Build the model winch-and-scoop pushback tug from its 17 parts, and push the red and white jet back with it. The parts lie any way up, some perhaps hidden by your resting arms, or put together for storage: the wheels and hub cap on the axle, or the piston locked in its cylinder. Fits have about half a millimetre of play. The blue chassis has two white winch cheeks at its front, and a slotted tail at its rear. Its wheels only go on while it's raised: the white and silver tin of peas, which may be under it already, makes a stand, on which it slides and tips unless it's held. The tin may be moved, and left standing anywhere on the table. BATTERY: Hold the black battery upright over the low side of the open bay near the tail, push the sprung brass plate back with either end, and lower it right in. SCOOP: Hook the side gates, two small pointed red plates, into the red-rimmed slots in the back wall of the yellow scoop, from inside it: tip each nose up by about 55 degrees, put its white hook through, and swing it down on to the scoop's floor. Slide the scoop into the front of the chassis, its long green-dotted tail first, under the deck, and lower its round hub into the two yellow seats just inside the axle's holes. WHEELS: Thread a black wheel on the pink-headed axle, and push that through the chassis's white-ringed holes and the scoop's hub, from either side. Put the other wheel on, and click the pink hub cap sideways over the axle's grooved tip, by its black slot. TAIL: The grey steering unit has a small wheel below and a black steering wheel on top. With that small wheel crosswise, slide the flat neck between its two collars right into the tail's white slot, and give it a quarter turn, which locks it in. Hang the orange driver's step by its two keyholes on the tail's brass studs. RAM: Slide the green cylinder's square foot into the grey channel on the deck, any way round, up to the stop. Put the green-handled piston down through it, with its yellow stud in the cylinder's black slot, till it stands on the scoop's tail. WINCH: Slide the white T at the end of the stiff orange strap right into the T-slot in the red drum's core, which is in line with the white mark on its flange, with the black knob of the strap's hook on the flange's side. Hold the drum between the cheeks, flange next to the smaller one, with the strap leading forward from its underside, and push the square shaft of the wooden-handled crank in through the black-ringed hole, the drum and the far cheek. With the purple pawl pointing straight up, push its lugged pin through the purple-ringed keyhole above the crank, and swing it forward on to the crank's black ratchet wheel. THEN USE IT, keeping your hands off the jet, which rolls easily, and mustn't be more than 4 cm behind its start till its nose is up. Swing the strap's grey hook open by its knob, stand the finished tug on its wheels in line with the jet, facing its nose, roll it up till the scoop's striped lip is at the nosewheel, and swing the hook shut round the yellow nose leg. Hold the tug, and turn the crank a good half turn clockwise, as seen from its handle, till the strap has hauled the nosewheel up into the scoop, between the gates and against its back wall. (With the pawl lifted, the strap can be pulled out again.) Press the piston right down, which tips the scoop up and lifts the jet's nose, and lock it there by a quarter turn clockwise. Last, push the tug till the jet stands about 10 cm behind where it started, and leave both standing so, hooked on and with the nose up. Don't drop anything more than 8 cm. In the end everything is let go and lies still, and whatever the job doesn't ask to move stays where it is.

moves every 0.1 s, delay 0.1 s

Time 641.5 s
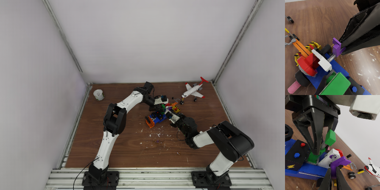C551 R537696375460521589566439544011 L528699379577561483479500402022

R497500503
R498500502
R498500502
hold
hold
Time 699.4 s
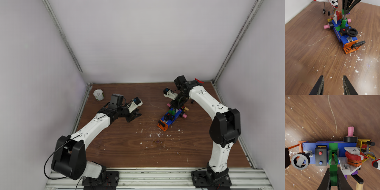C551 R543690378480597516567501574013 L487681363571561536545500411033

R500499500500500500504
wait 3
R500500500
R500502500
R501504500
R501506500
R501509500
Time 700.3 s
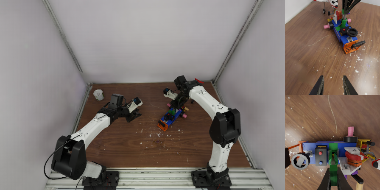C551 R543690378480597516567501575013 L487681363571561536545500411033

R501511501
R501511501
R501510501
R501511501
R501512501
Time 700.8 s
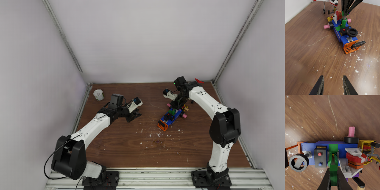C551 R543692378480597516567501575013 L487681363571561536545500411033

R501511501
R501510501
R501508501
R502507500
R502506500
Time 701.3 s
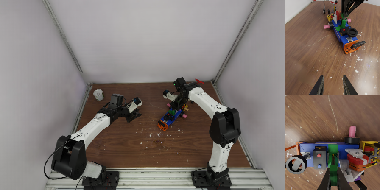C551 R543694378480597516567501575013 L487681363571561536545500411033

R501506500
R501506500
R502506500
R501506501
R501506501
R501506501
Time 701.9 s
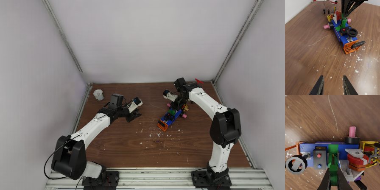C551 R543694378480596517567501575013 L487681363571561536545500411033

R501506501
R501506501
R501506501
R501506501
R501506501499505499500
R502506501499509500500
R502506501499516500500
R502506502498522499500
R502506502498526499500
R502506502498529499500
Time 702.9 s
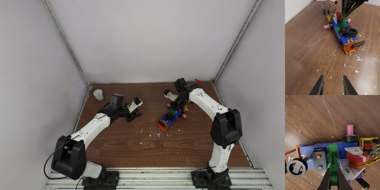C551 R543694378481596519575502566013 L487681363571561536545500411033

R502506502499530499500
R503506502499531499500
R503506501499531499500
R503506501499531499500
R503506501499531499500
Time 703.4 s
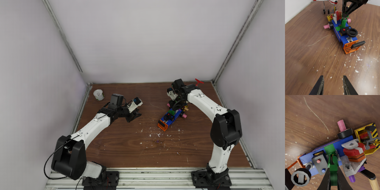C551 R543694378489596524594502535013 L487681363571561536545500411033

R503506501499531500500
R503506501499531500500
R503506501499532500500
R502506501498532500500
R502506501498532499500
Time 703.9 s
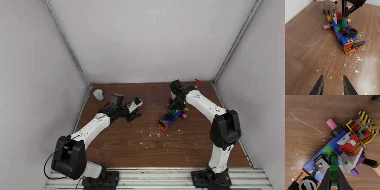C551 R544693378496596527600503505013 L487681363571561536545500411033

R502506501498531499500
R502506501498531499500
R502506501498531499500
R502506501498531499500
R502506500498531499500
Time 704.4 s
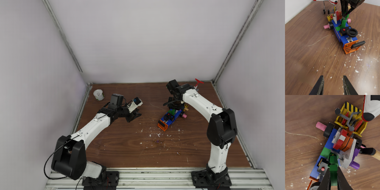C551 R544694378505597525596503471013 L487681363571561536545500411033

R502506500499531499500
R502506500499531499500
R502506500499531499500
R502506500499528499500
R502506500499524499500
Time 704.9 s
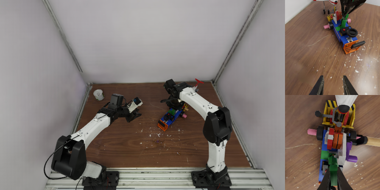C551 R545694378513597521580503441013 L487681363571561536545500411033

R501506500499517498500
R501506500499511498500
R501506500499507498500
R501506501499504498500
R501506501499503498500
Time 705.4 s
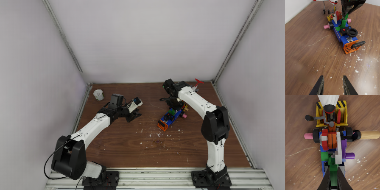C551 R545693378515597519571503429013 L487681363571561536545500411033

R500506501499503498500
R501506501499502498500
R501506501
R501505501
R501505501
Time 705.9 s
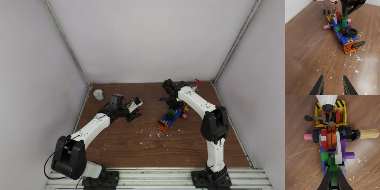C551 R545694378516597519569502428013 L487681363571561536545500411033

R501506501
R501505501
R501505501
R501504501499500499490
R501502501500500500490
R501502501500500501524
R501502501500500500524
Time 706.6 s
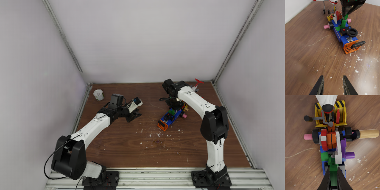C551 R545694378516597519569502427015 L487681363571561536545500411033

R501502501500500500518
R502497500
R502493499
R502493499
R502493499
R502493499
R502495499503499499500
R501497499504499498500
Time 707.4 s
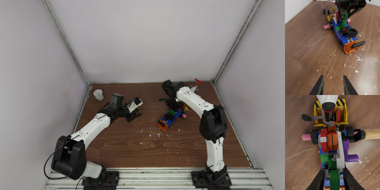C551 R545696378517597517569501427035 L487681363571561536545500411033

R500500500506498496500
R499501503508497494500
R499498504508498494500
R499496506509498494500
R500496507510499494500
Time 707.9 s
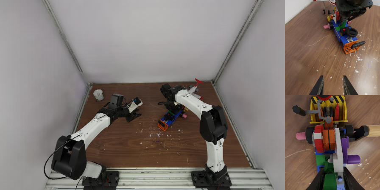C551 R544700377521596520571499429035 L487681363571561536545500411033

R501496506509499495500
R501496505508499495500
R500495506509499495500
R500495506509499495500
R500494505508499495500
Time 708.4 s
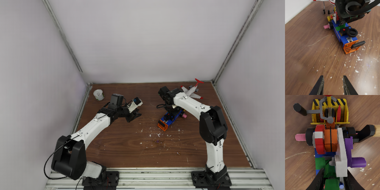C551 R544703376526593525572498431035 L487681363571561536545500411033

R501492506507500497500
R501490506506500498500
R502490505505500498500
R501490504505500498500
R501490503504500499500
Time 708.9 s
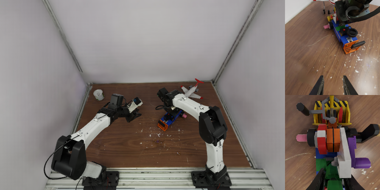C551 R544704377528592528573499431035 L487681363571561536545500411033

R501492502503500499500
R501495501
R500498501
hold
hold
